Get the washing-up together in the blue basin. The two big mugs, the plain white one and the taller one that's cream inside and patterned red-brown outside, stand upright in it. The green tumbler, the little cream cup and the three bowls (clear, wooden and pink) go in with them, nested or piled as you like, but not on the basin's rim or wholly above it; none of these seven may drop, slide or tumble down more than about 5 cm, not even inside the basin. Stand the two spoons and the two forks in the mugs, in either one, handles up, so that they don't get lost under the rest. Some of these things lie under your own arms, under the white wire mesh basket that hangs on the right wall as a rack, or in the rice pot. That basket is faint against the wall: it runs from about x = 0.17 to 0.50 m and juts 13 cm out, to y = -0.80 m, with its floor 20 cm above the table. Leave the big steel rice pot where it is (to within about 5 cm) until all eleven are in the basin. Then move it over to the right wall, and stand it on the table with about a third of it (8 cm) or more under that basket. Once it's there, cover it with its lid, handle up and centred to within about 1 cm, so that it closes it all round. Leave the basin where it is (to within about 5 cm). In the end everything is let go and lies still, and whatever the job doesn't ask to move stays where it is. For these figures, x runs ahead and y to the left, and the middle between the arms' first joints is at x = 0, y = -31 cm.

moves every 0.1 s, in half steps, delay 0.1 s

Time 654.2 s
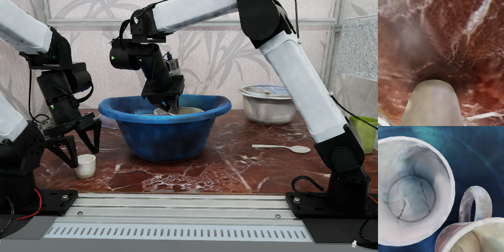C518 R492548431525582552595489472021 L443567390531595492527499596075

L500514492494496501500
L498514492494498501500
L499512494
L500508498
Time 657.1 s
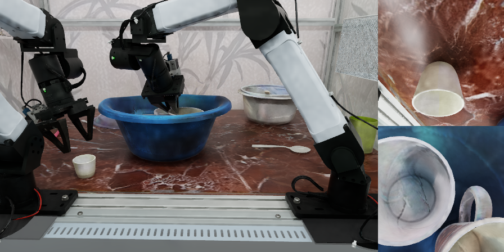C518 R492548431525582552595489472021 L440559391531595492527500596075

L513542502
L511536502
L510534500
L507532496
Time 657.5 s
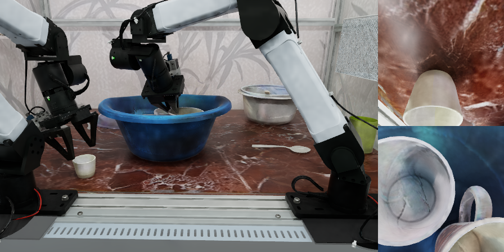C518 R492548431525582552595489472021 L442564391531595492527499596075

L507532494496498501500
L507530494
L507532493
L505528493
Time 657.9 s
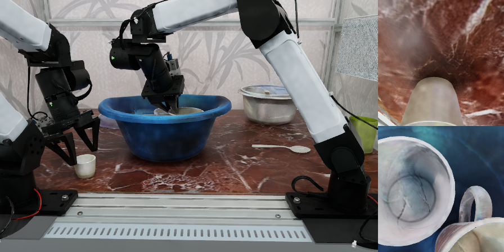C518 R492548431525582552595489472021 L443567390531595492527500596075

L505522493
L503516495
L503514493
L501514494
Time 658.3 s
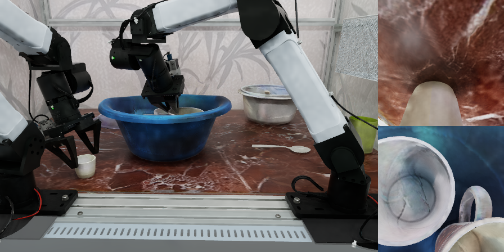C518 R492548431525582552595489472021 L443568391531595492527499596075

L500514492
L501512494
L501506496
hold
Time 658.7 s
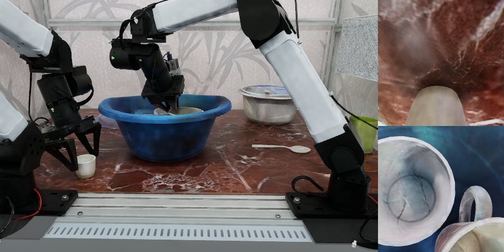C518 R492548431525582552595489472021 L443569390531595491526501597075

hold
hold
hold
L491478496498504500500
L485454495496504501500
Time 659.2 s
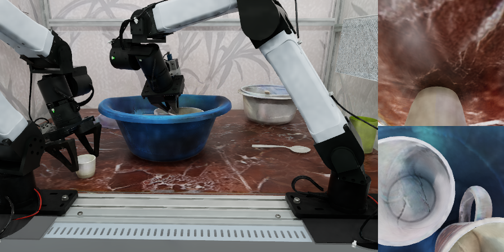C518 R492548431525582552595489472021 L443569389531595491526501597075

L482434500498504500500
L482424510504502499500
L486446503
L491470494
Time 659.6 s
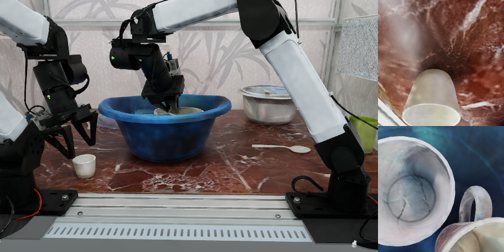C518 R492548431525582552595489472021 L441560392531595493524500597075

L494486489496506501500
L495488495
L496488499
L498488502
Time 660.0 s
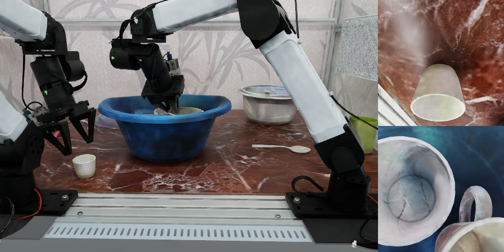C518 R492548431525582552595489472021 L440560390531595490526502597075

L498490502
L500494502
L500498500
hold
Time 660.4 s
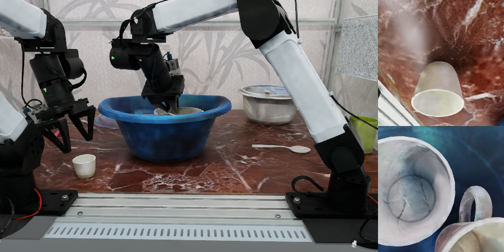C518 R492548431525582552595489472021 L440559390531595490527501596075

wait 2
L505518503502498500500
L509530504
L513542503504496499500
L513542502
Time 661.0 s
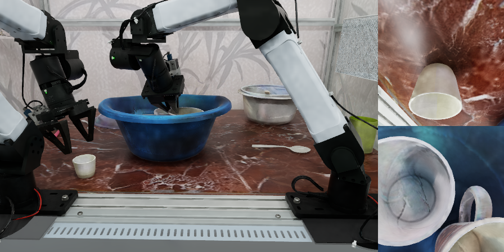C518 R492548431525582552595489472021 L441561390531595491527501596075

L511536502
L509530504502496500500
L508530500
L507530496
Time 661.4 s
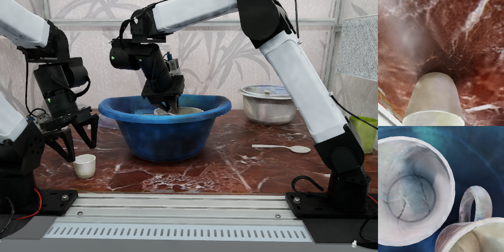C518 R492548431525582552595489472021 L442565391531595492527500596075

L507528494498498500500
L507528494
L505524495
L503520495
